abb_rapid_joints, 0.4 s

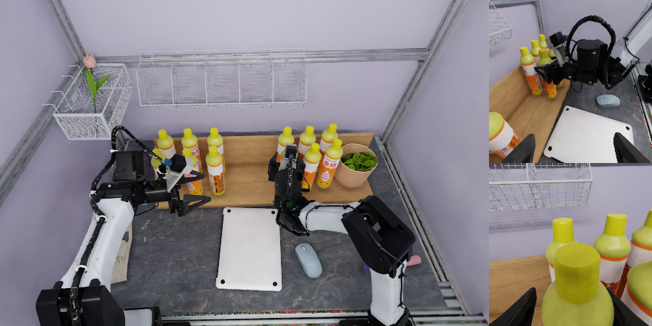R joints 38 114 62 49 46 5, 483 -90 198, 99 -16 -4, -16 -99 -4, 66. L joints 3 76 66 -42 69 50, 298 159 292, 27 -92 -28, -96 -28 2, 75. Camera -118 55 898, 64 -1 -77, -1 -100 0
T_ROB_R: MoveAbsJ [37.5,113.7,61.8,48.7,46.1,5.1], vmax, fine, tool0;
T_ROB_R: g_MoveTo 66.0;
T_ROB_L: MoveAbsJ [2.9,75.9,66.1,-42.3,68.9,50.2], vmax, fine, tool0;
T_ROB_L: g_MoveTo 75.3;

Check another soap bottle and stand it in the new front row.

T_ROB_R: MoveAbsJ [39.7,105.6,51.3,45.4,42.9,5.2], vmax, fine, tool0;
T_ROB_L: MoveAbsJ [-8.5,63.0,35.8,11.6,34.3,9.0], vmax, fine, tool0;
T_ROB_L: g_MoveTo 75.5;
